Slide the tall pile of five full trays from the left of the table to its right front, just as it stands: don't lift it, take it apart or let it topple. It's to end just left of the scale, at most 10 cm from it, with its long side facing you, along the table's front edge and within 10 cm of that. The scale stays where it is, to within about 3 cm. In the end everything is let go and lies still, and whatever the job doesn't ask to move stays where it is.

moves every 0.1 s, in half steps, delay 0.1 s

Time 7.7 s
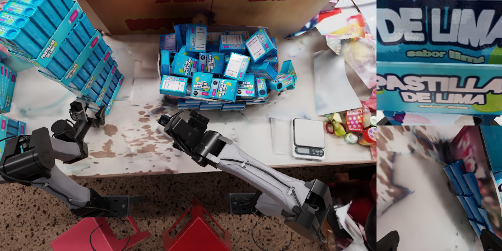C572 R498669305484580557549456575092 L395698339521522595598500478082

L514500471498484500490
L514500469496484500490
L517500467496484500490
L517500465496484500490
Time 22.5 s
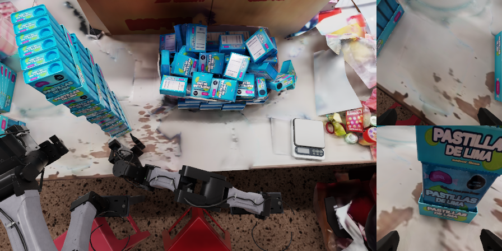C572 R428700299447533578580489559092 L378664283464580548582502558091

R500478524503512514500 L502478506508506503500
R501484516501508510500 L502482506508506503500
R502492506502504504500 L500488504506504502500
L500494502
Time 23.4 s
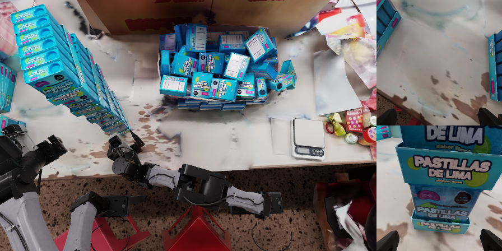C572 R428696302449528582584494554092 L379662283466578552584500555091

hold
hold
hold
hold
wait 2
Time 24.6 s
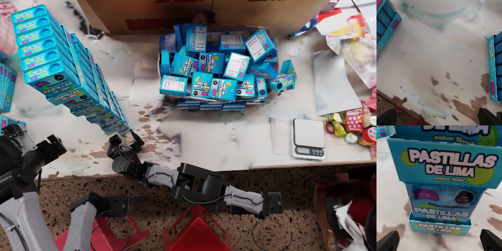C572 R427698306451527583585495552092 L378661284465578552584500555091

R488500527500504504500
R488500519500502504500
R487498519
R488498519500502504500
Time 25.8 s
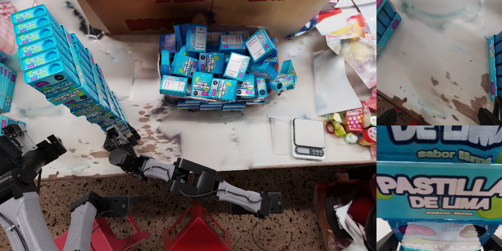C572 R423698312452524585587498550092 L378661284465578552584500555091

R498500504
hold
R498506500
R498504498
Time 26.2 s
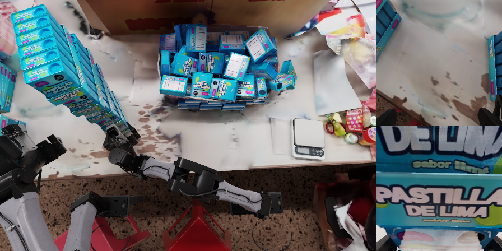C572 R423698313453524585587498549092 L378661284465578552584500555091

R498502496
hold
hold
hold
R500500498500500502472
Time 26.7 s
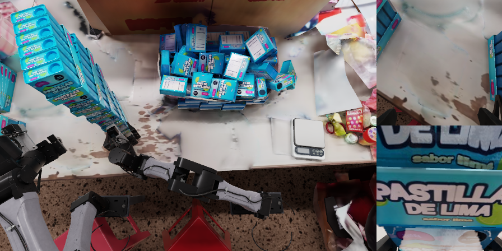C572 R423698312452524584587498550092 L378661284465578552584500555091

R500500498500500502472
R500500498500502500484
R500500498500502500484
R500500498500502500484
R504500496500498502490
R509500493500496500490
R513500491500494500490
R519500487500494500490
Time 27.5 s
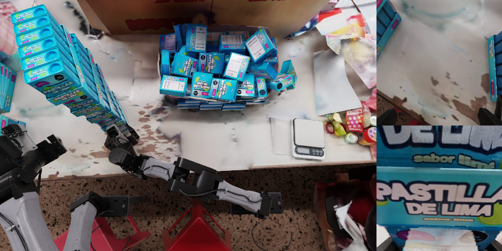C572 R423698312452524584587498550081 L378661284465578552584500555091

R521500484500492500490
R525500482498492498490
R525500482496492498490
R529498484496494496490
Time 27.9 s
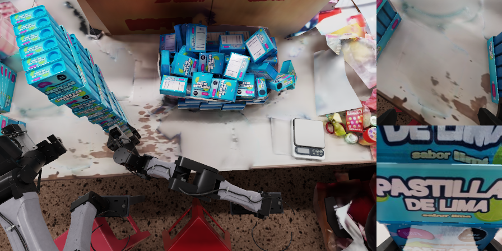C572 R424698312448522583584499554081 L378661284465578552584500555091

R529500482496494496490
R531498482496494496490
R532498480496494496490
R534498479496494496490
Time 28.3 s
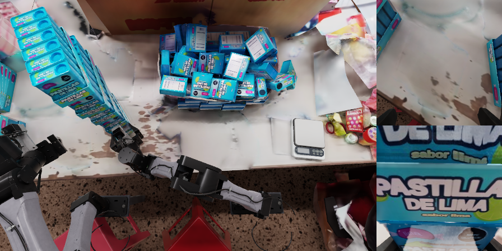C572 R427698311444522580582499558081 L378661284465578552584500555091

R534498479496494496490
R534498477496494496490
R536498477496494496490
R536498477496492496490
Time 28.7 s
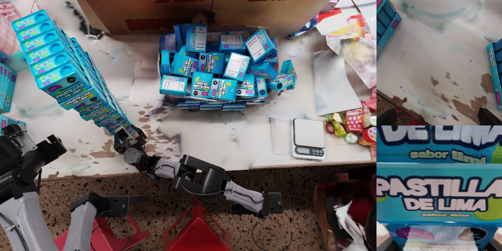C572 R430698309441522577579499561081 L378661284465578552584500555091

R538496477496492496490
R538498475496492496490
R538496475496490496490
R538496475496490496490
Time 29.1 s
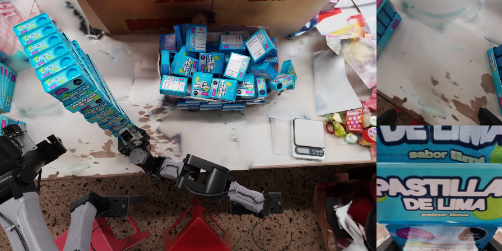C572 R433698308437522575577500564081 L378661284465578552584500555091

R538496475496490496490
R538496477498490496490
R538496477498490496490
R538496477498490496490
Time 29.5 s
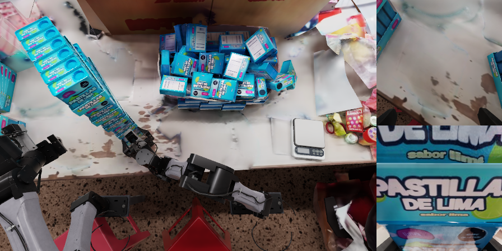C572 R437698306434522572573500568081 L378661284465578552584500555091

R540496477498490496490
R540496477498488496490
R540496477498488496490
R540494477498488496490
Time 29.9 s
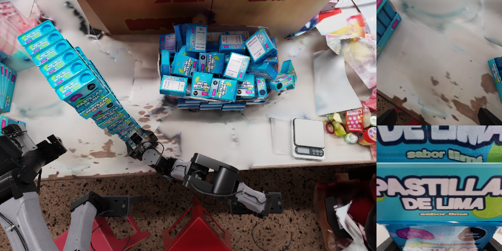C572 R441698304430522568570500572081 L378661284465578552584500555091

R540496477498490496490
R540494477498490496490
R540494477498488496490
R540494479498488496490
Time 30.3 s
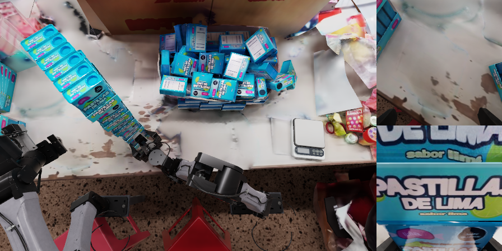C572 R445698302427523565566500575081 L378661284465578552584500555091

R538494477498488496490
R538494477498488496490
R538494477500488496490
R538494477500488498490
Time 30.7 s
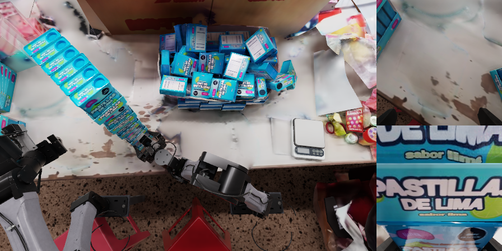C572 R450698300424523561562500578081 L378661284465578552584500555091

R538494479500488498490
R540494479500488498490
R540494479500488496490
R540494479498488496490
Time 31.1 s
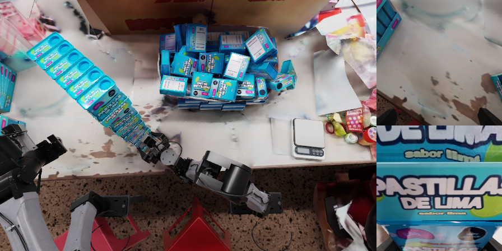C572 R453698299422523558559500581081 L378661284465578552584500555091

R540494481498490496490
R540494481500490496490
R535492483500490498490
R533494483500492498490
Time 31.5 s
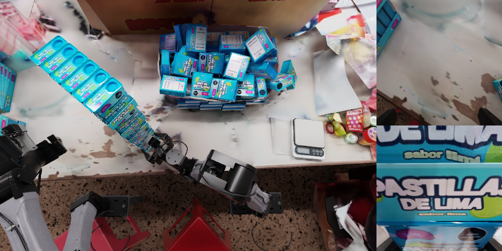C572 R456699298419523554556500583081 L378661284465578552584500555091

R523494486
R513498487500498498490
R505500488
R503500488500500498490
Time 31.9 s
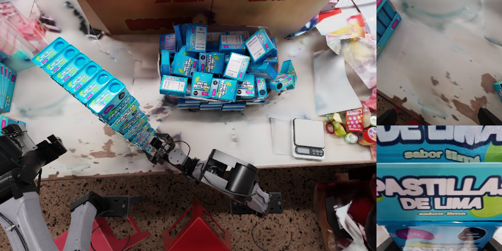C572 R458699298419523553555500584081 L378661284465578552584500555091

R505500492
R504500494
R505500492
R505500492
R505500492
R505500492
R505500492
R505500492
R504500494
R504500494
R504500494
R504500494
R504500494
R511500493
R515500491500498498490
R521498490
R525498488500494498490
R527494490500494498490
R529492492500492498490
R527494490500490498490
R527496490500490498490
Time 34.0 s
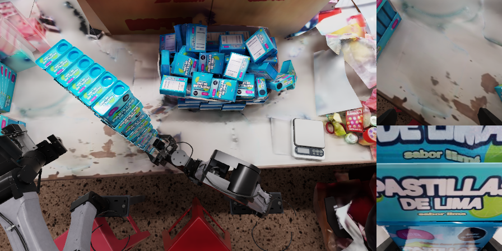C572 R461699296418524552554500584081 L378661284465578552584500555091

R527496490500490498490
R529496490500490498490
R529494492500488500490
R531494492500488500490
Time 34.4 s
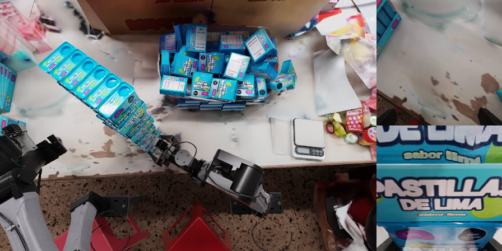C572 R463699295417524550551500586081 L378661284465578552584500555091

R531492492500488500490
R533492492500488500490
R533490494502490500490
R531488494502490500490
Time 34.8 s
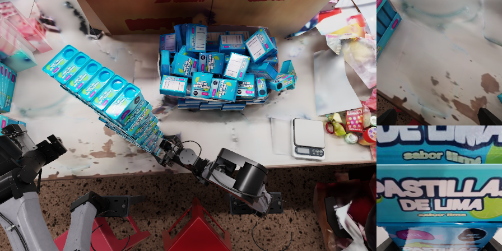C572 R466699294415524547548500587081 L378661284465578552584500555091

R531490494502490502490
R532490496502490502490
R532490496502490502490
R532488496502490502490
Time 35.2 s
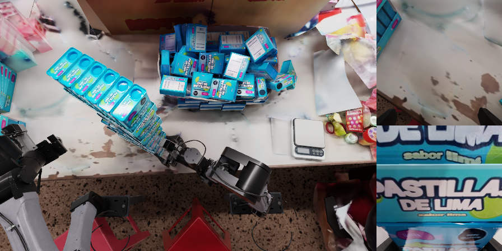C572 R469699294414524544545500589081 L378661284465578552584500555091

R532486496502492502490
R532486496502492502490
R532486496502492502490
R532486498502492502490
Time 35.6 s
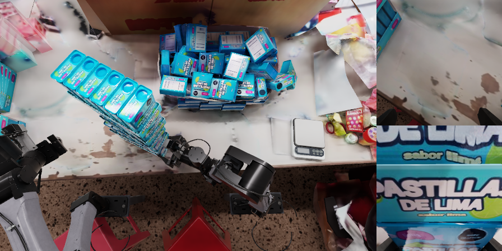C572 R472699293412525541543500590081 L378661284465578552584500555091

R532486498502492502490
R532486498502492504490
R532486498502492504490
R532486498502494504490
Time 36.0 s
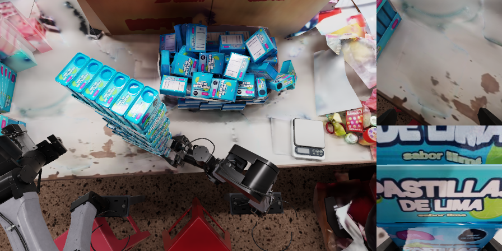C572 R475699292411525539540500592081 L378661284465578552584500555091

R532486498502494504490
R532486498502494504490
R534486499502494504490
R534486499502494504490
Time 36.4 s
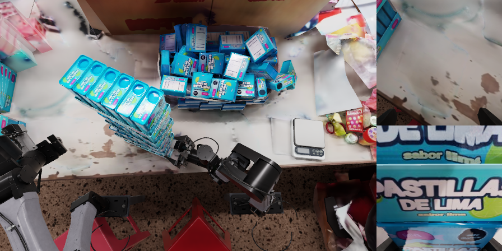C572 R478699292410525536537500593081 L378661284465578552584500555091

R534486499502494502490
R534484499502494504490
R534486501502494504490
R534486501502494504490
